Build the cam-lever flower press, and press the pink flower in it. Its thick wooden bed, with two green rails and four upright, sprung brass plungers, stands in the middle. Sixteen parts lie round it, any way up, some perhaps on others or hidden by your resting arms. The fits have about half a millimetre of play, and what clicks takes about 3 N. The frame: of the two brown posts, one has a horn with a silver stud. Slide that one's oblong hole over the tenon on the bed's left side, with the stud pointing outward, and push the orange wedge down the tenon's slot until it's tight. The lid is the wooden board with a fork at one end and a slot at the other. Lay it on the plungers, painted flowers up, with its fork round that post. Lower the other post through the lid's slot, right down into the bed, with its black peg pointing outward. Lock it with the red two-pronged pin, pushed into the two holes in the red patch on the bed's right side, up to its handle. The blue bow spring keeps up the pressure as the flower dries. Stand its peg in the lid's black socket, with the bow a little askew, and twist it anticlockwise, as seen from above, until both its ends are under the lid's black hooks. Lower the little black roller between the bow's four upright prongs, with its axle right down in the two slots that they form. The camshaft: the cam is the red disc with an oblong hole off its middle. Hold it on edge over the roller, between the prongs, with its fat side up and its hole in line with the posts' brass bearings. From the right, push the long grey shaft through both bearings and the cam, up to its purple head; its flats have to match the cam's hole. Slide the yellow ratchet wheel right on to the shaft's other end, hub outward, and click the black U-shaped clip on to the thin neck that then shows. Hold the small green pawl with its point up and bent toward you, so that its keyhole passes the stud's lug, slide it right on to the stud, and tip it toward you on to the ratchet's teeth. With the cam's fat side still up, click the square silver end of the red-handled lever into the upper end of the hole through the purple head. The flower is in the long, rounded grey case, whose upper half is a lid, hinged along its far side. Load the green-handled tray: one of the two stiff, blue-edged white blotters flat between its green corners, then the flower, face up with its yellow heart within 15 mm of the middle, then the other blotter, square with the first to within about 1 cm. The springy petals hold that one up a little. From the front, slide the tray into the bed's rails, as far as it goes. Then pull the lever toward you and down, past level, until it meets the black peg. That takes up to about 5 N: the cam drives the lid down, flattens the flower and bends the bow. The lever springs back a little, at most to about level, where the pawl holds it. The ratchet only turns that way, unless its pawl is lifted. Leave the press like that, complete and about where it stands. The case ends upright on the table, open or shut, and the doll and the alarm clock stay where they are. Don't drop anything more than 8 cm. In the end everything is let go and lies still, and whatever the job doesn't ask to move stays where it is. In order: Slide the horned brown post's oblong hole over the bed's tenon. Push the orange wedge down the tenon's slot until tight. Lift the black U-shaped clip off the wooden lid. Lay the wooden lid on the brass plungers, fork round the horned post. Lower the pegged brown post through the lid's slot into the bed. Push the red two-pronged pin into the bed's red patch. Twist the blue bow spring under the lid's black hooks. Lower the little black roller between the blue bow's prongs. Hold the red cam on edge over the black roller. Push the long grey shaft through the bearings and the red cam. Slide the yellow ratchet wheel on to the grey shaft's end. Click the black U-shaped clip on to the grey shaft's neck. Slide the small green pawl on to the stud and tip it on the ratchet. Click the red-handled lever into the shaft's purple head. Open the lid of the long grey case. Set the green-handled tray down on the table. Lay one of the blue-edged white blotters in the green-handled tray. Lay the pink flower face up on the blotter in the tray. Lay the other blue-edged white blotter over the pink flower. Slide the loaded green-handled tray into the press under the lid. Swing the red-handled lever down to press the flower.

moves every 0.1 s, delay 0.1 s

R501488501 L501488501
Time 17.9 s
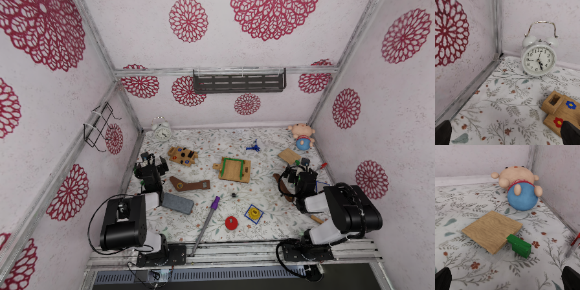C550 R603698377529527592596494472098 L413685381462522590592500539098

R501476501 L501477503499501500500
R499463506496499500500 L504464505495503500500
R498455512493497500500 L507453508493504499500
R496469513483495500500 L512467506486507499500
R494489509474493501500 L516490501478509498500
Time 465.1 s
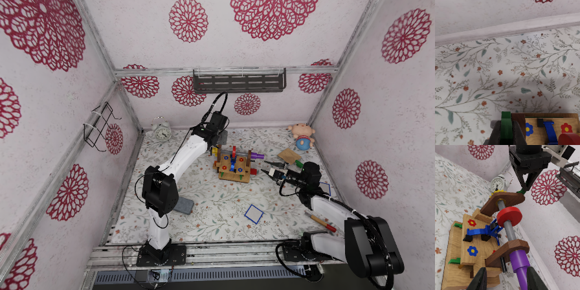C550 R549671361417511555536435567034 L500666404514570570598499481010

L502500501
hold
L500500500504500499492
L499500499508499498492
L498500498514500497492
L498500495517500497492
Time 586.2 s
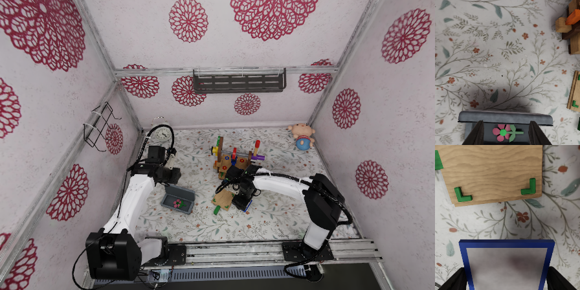C550 R525707335498600503557499582069 L450682357521586547596490475041

R476495512499494498490
R466497517499493499490
R475498512500494499490
R478502510500494499490
R481505509500494499490
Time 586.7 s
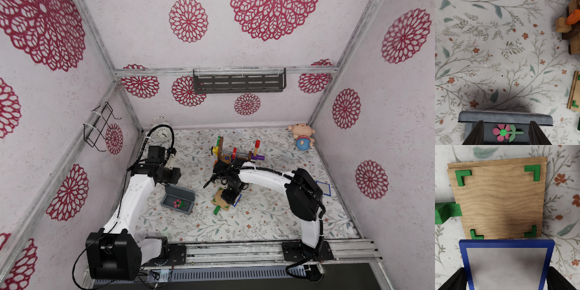C550 R514708340499600502553499585069 L450682357521586547596490475041

R477507512500494500490
R481507510500494500490
R486506507500495500490
R489506505501496500490
R491506504501496500490
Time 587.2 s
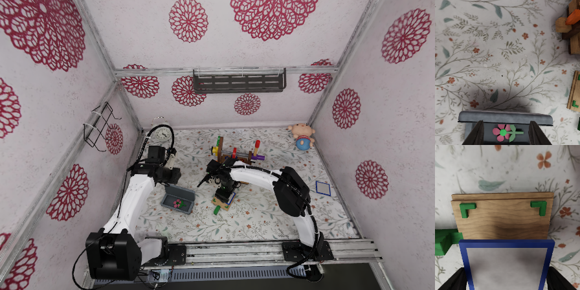C550 R508712343499600501550499587069 L450682357521586547596490475041

R491506504501496501490
R492505505501497502490
R492504505502497502490
R493505505502497502490
R494507504501497501490
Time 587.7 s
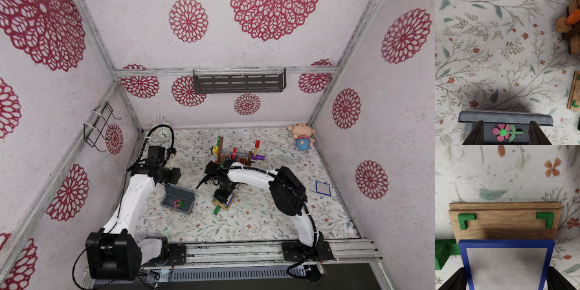C550 R506715344499600501549499587069 L450682357521586547596490475041

R495508503
R497506501
R497503501
R497500501
R498500501
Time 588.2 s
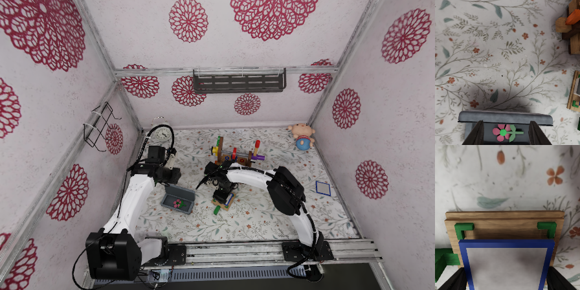C550 R506717344499600501549499587069 L450682357521586547596490475041

R498500501
R498500501
R498500501
hold
hold
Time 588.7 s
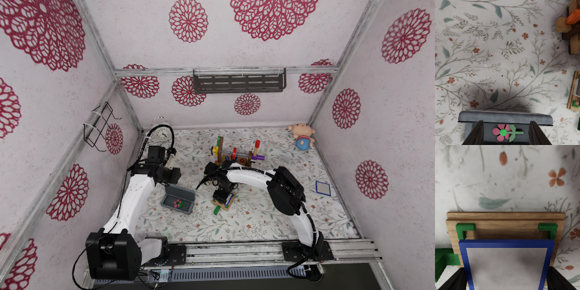C550 R506717344499600501547499588069 L450682357521586547596490475041

R498499501
R499498501
R499498501
R499499501
hold
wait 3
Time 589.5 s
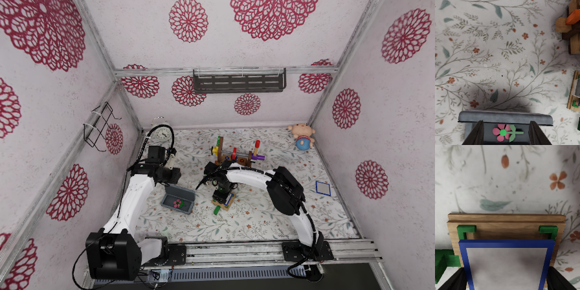C550 R505717344499600502547499588069 L450682357521586547596490475041

hold
R501500500
R502500500500501499490
R502503500
R501506500
R501507499
R501507499
R502505498
R502504498
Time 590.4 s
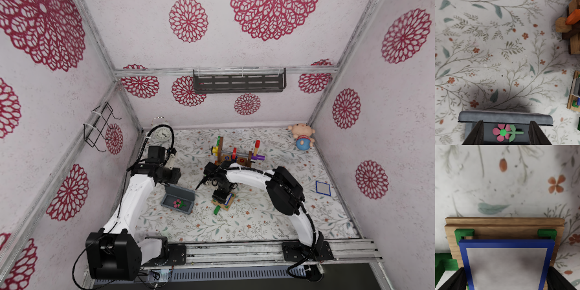C550 R505717345498600502547499588069 L450682357521586547596490475041

R503504498
R503504498
R503504498
R503504498
R503503498
R502503498
R501501499
hold
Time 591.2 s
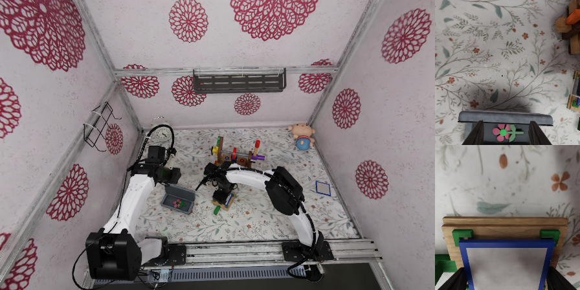C550 R505718344499600502547499588069 L450682357521586547596490475041

hold
hold
R501500500
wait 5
R501500500500500501514
R501500500500500501514
R500499500500500501513
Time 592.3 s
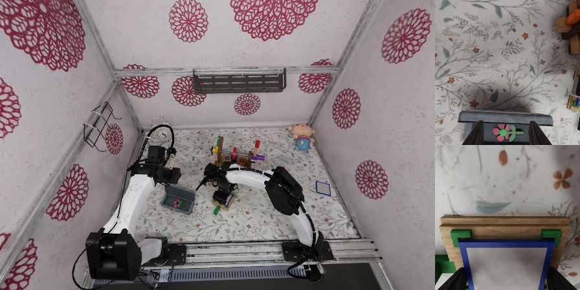C550 R506719344500600501547499588081 L450682357521586547596490475041

R498496502
R498496502
R498496502
R498496502
R498496502
R498496501
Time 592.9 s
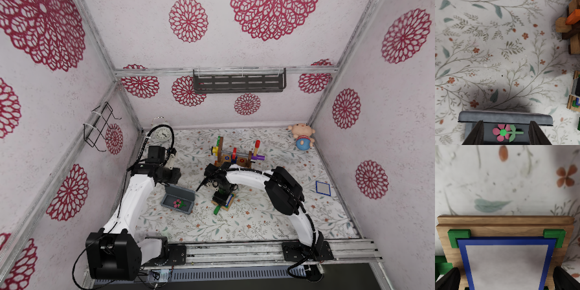C550 R506719344500600501547499588082 L450682357521586547596490475041

R498496501
R498496501
R499496501
R499496501
R499497501
R499497501
R498497501
R499497501
R499498501
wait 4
R501490501 L497503497500504502500
R502480502499501500500 L495506494500507505500
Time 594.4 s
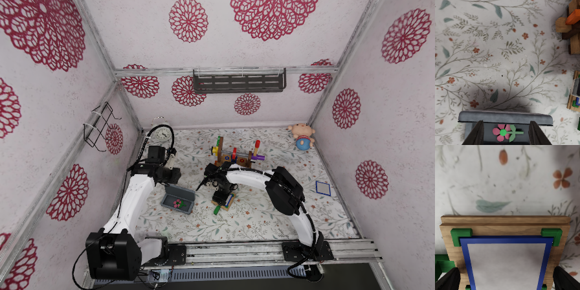C550 R505718344499600502547499588082 L450682357521586546596490475041

R511472505500502502500 L492512488499513509500
R521470507501503504500 L490514484499518512500
R535477509501505506500 L490513482499520512500
R543487509501505507500 L491510483500520512500
R542496508501504508500 L492507484500519511500
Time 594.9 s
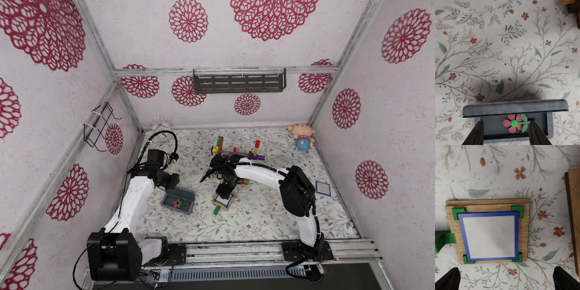C550 R513706349492599507553499585082 L448688352519590540591500458041

R538500507502503509500 L493507485500519510500
R536500505504503511500 L493508485499519510500
R535499504505503512500 L493509484499518509500
R536500503507503512500 L494509484499518509500
R535501503508503512500 L495508484499519509500
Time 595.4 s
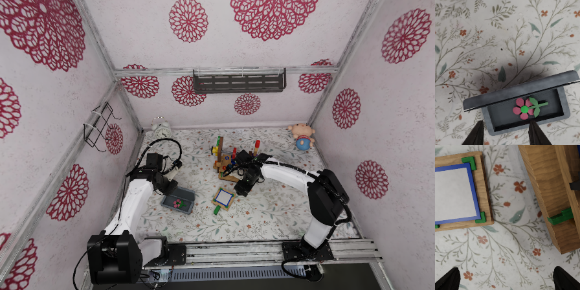C550 R532703350481597513560501580082 L445692347517592534579508440041

R534503501508503511500 L496508486499519508500
R534502502509504511500 L498508486498519508500
R535501504510505511500 L499509486498520508500
R533500505510506510500 L501508487498519507500
R532495509509508508500 L502509487498520507500
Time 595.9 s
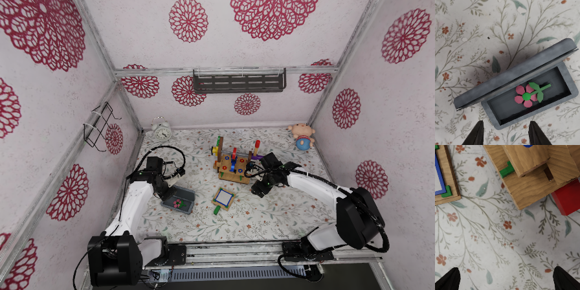C550 R550701351472592528569499572082 L445695343515595529564513424041

R529491512508509507500 L503509488497520507500
R527490513507509506500 L504509488497520507500
R525487514504509505478 L505509489497520506500
R524484515502510505478 L505511489496519506500
R523481517500511504488 L505511489496519506500
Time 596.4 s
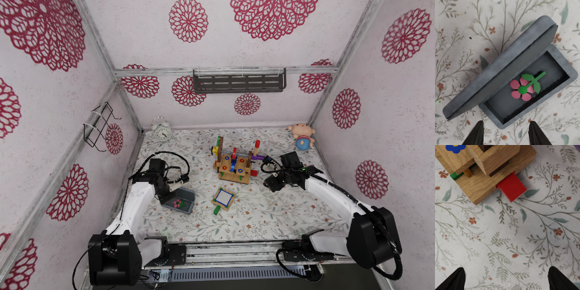C550 R563695357472587542580497559061 L446698341514596524544516412041

R521474519499511504500 L506511490496519506500
R519471519498511503500 L507511490496520506500
R518475516496511503500 L508510491496519506500
R517483512494511503500 L509511492495521507500
R516491507492510503500 L510511493495521507500
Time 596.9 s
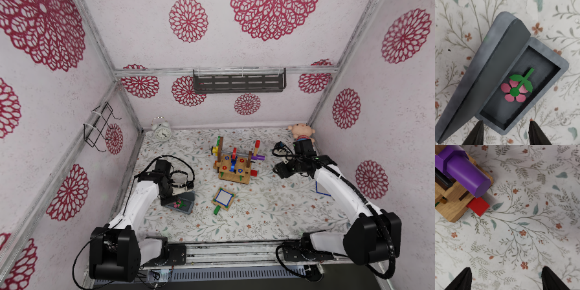C550 R572679366477583550588497547061 L449702339511598517521515403041

R512497505492508503500 L508510493496518506500
R506503502493505502500 L509509494497519506500
R502508500494503502500 L509508494497520506500
R499510500495502502500 L508508494497517505500
R499509501496502502500 L506508494497516504500
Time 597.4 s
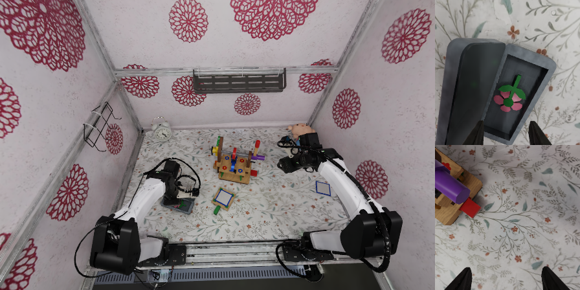C550 R575676366479585548591499541061 L453705337507599511497511401041

R499509503497501501500 L506506495497515504500
R499508503497501501500 L506507494497515504500
R499507503 L506507494497513504500
R499504502 L505506495497513504500
L506506494497513504500
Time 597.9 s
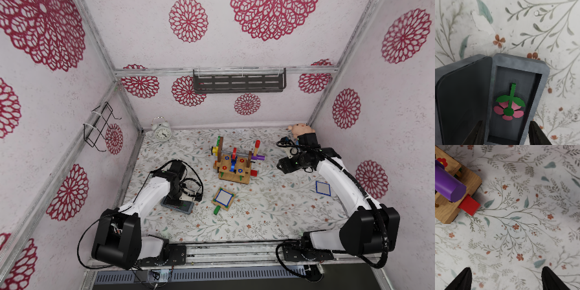C550 R575679367479587545592501540061 L455707337504600509480509402041

L504505494497511503500
L502503496498507502500
L500501497498504501500
L500501496498503501500
L500501496498502500500
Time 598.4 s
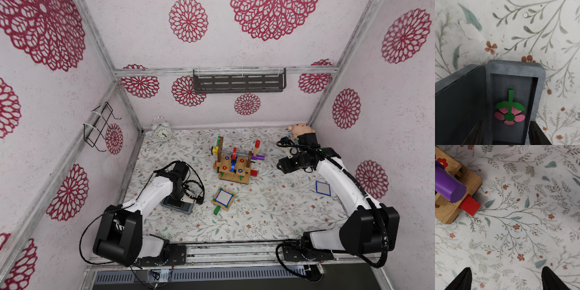C550 R575678367479586545592502540061 L456709336503600507473508404041

L501501496
L501501496
L501501496
L500501497
L500501497
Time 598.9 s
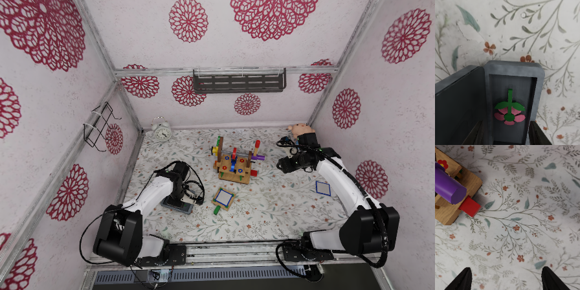C550 R575678367479586546592502540061 L456709336502600507471507404041

L500500498
hold
hold
hold
hold
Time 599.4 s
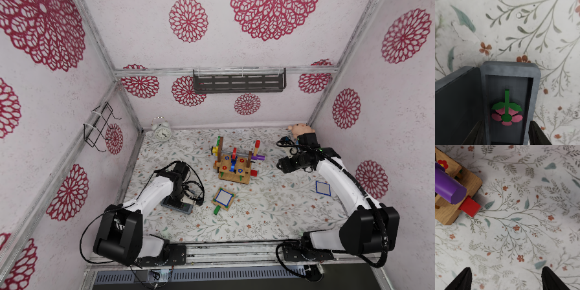C550 R575678367479586546592502540061 L456709335502600505471506404041

hold
L502509500
L502516501
L502520501
L502519503
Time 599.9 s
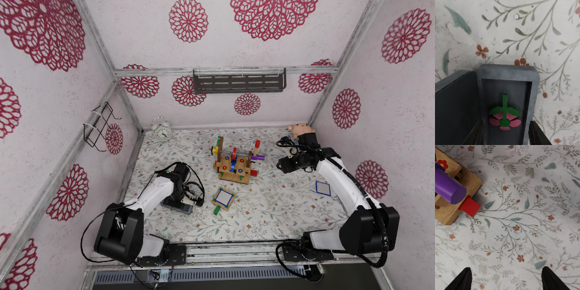C550 R575678367479586546592502540061 L456713334502600503471504404041

L503515505
L503513506
L503509505502500499500
L503508505
L502508504
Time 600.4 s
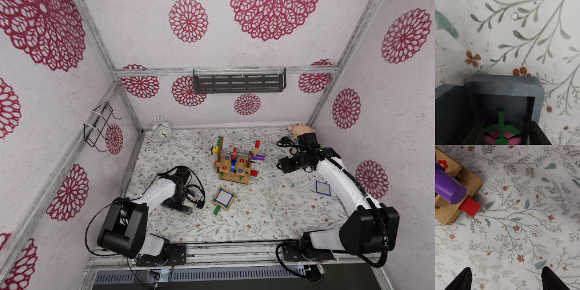C550 R575678367479586546592502540061 L456717335502600504471504404041

L502510503
L501511502
L501508503
L501505503
L501503502
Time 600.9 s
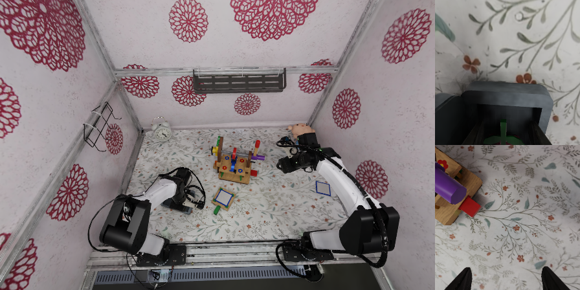C550 R575678367479586546592502540061 L457720335503600504471505404041

L501502501
L501502501
hold
hold
hold
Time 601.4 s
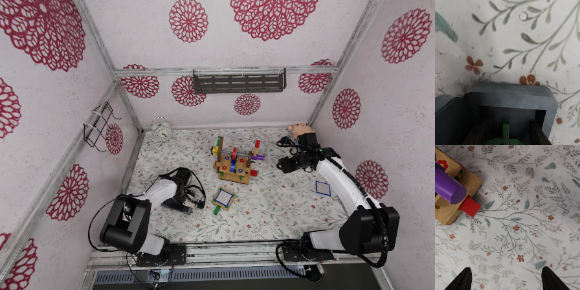C550 R575678367479586546592502540061 L457720336503600505471505405041

hold
hold
L500500500500500500460
L500500500500500500460
L500500499500500500482
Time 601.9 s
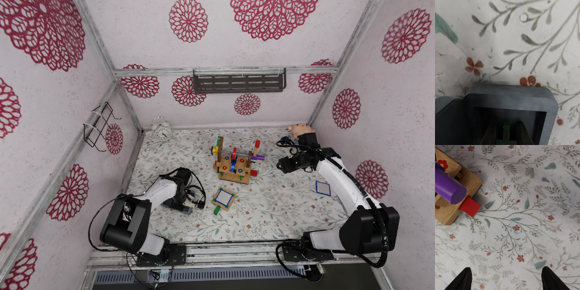C550 R575678367479586546592502540061 L457720336503600505471506405004

hold
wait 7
R500494511503501500500 L500487500
R499487522505503499500 L500475499500499500497
R500475541510506498500 L503456499502494497497
R501462556515509498500 L506442501506489495497
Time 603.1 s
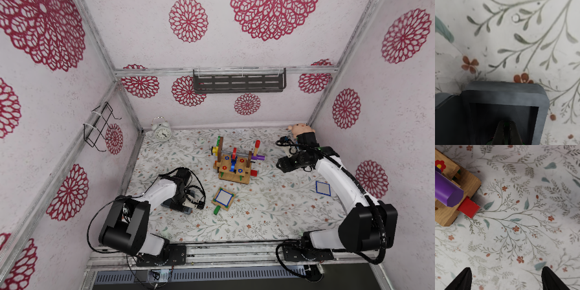C550 R575678371480586546592501538061 L457716335503600505471505404004

R495451558521512498500 L510441500507483492497
R488446552523513498500 L511446497506480490497
R480452523520512499500 L511462499504480489497
R478459500517511500500 L510473504503481488497
R480466483514511500500 L510480509504482488497
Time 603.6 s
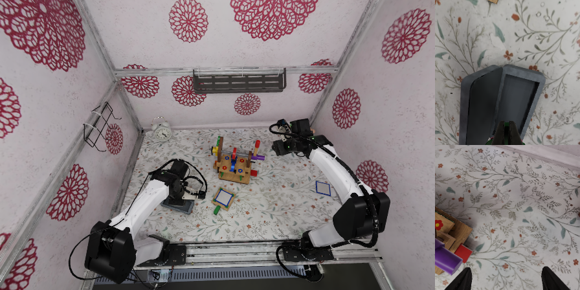C550 R568665385487575564595492529061 L461698336512598516492517402004

R486473470512509501500 L512481514505484487497
R491480465510508501500 L515479519507485486497
R495489462508507501500 L516478522508486486497
R498491475506507501500 L513481521508489489497
R500495474506506501500 L513480523509489488497
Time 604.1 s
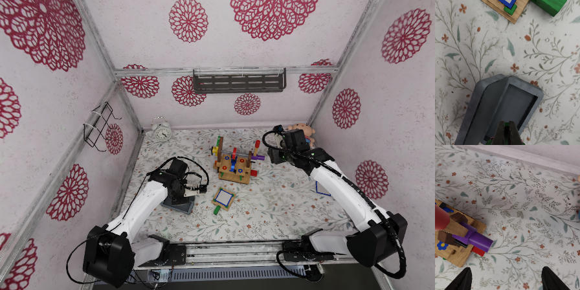C550 R561660371489569571596490525061 L465696337521596519511517402004

R501499470505505501500 L514480525509489487497
R500504460505504501500 L516478528510488485497
R501497472506504501500 L513480524509490488497
R497501476508503503500 L513480526509490487497
R491508477509503504500 L514479528510489485497
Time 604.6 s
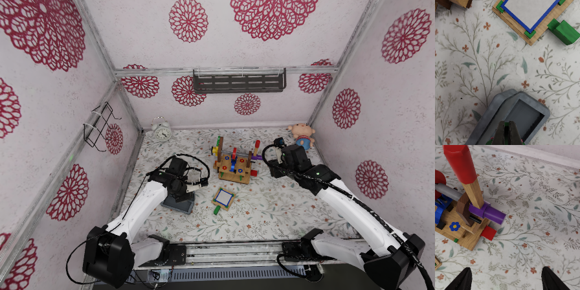C550 R560662359489566574597490524061 L469693341529592526523519405004

R486514473510501505500 L515478529510488484497
R476504486514500509472 L515478530510488482497
R469494502517501513472 L515478529509488482497
R463490512518501515485 L515479529508489482497
R459486518517501516500 L515478528508489482497
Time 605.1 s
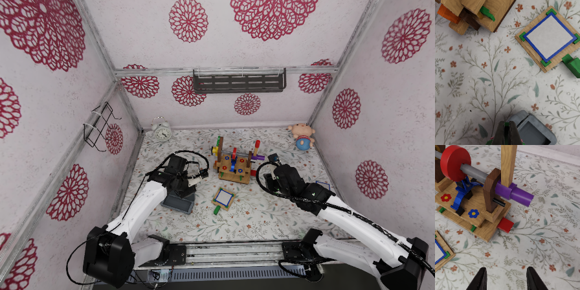C550 R549671350480559578595493530034 L474689348540585535539519410004

R457483521517500516500 L514478527508490481497
R455479522517500517500 L514479527507490481497
R469479517514501514500 L510482522506492486497
R468478516513500515500 L510479523506493485497
R465478516513500515500 L510479523506493484497
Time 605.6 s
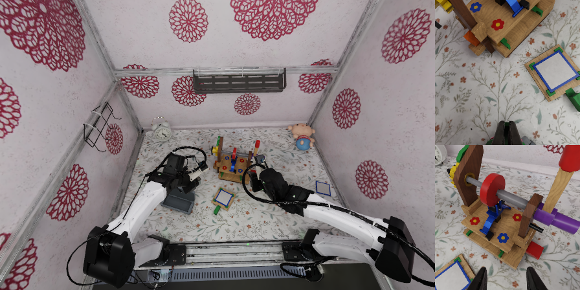C550 R535671356470547583594501533034 L478685354550576543551514415004

R457483516513498516500 L511477525506492482497
R468484511511499513500 L509481521506494486497
R468482510512499515500 L509479521506494486497
R464480508513498517500 L509477522506494484497
R455484508513497518500 L510475523506493482497
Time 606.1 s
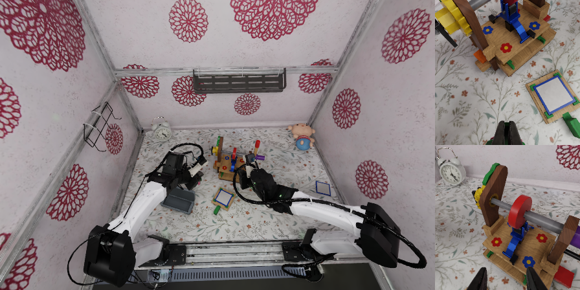C550 R520671360460535585592509539034 L481681358558566548559506419004

R468486505510498514500 L507478520506495486497
R469483503511498517500 L508475520506495485497
R466480500513498520500 L508472520506495483497
R462485498512497520500 L508471520506495482497
R464489495511497519500 L508471519505496481497
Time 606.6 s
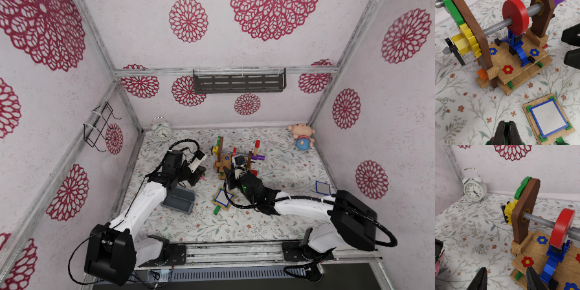C550 R505674360451522584587516547034 L485676362566555552564496423004

R472484494511497520500 L507471518505497482497
R477481494510498520500 L506472517505497484497
R482482493509499518500 L505474515506498486497
R487483494507499515500 L504477513506498489497
R490484494506500513500 L502479512506498490497
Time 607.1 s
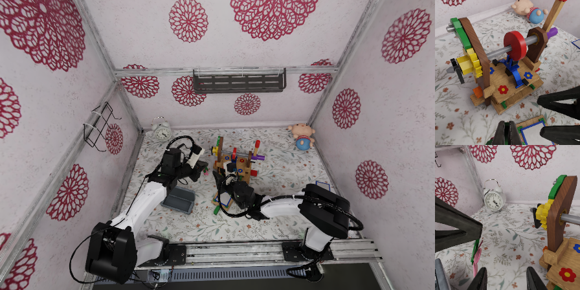C550 R495675357444508582581525553034 L487670364572544553564485425004

R493486495505500512500 L501480512506498491497
R493490494505500511500 L500481511506498492497
R493492494504500510500 L500481511506499492497
R494493494504500509500 L500481511506499493497
R495493494503500509500 L500482511506499493497
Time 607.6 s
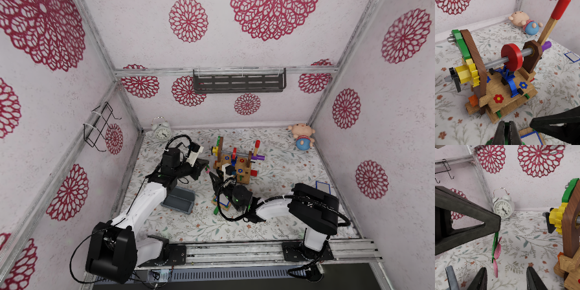C550 R492674356442500581578529556034 L488667365575538554563480425004

R497492496503500507500 L499484510506499495497
R499492497502501506500 L498486509506498496497
R500492498501501505500 L498487509506498498497
R501494498501501504500 L498488509506498498497
R500495498501501504500 L498488509506498498497
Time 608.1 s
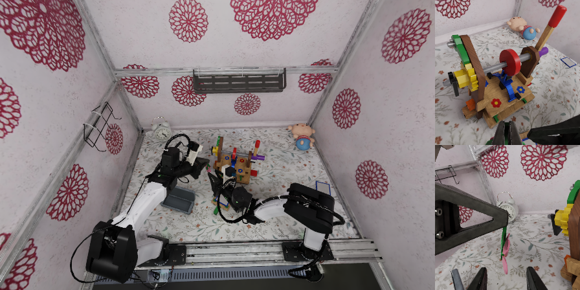C550 R491674355442496581577531557034 L489666366576535554563478425004

R500495498501501503500 L498489508505499499497
R500497498 L498492506504499499497
R501498499 L499494504
L500495502
L500496501
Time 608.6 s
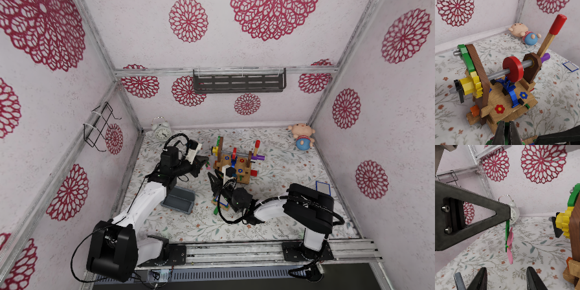C550 R491672355442494581576532556034 L488664368576532556563480425004

L500498501
hold
hold
hold
hold
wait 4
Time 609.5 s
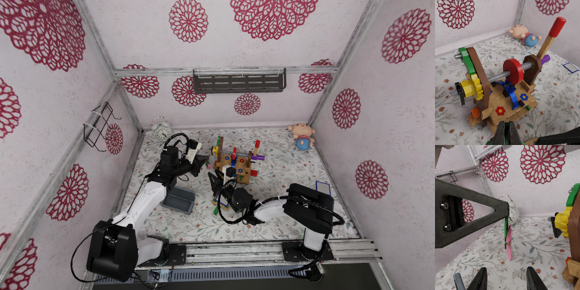C550 R491672355443494582576532556034 L488664368576532556563480425004

hold
R497500506
R495500512500499497500
R492499516
R488497518
R490496514
R490498512
R491498511
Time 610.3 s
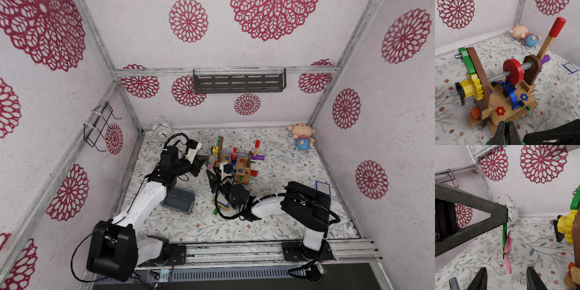C550 R489673359442496581577531556034 L488664368576532556563480425004

R491497513
R493497510
R493497510
R493496510
R492496512
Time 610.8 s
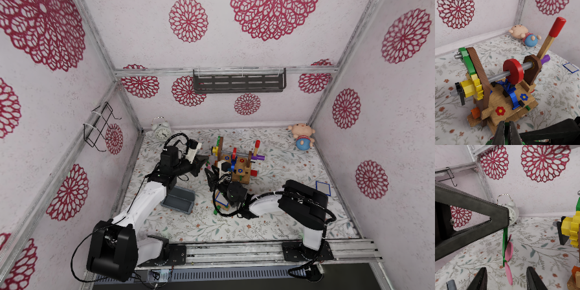C550 R487673361442496581577531556034 L488663368576532556563480425004

R493496512
R494497510
R496497507
R497496505
R497496505
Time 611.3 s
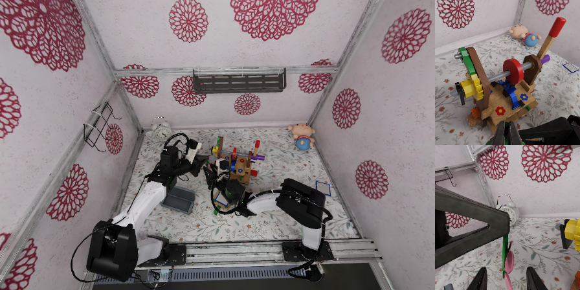C550 R485673363442496581577531556034 L488664368576532556563480425004

R497496505
R497495505
R498496504
R499499503
hold
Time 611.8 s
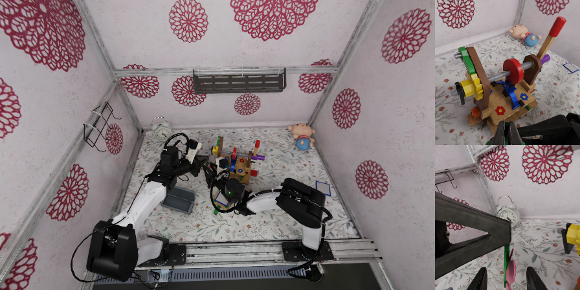C550 R485672364442495581576531557034 L488664368576532556563480425004

hold
hold
hold
hold
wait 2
R500499500500500501467
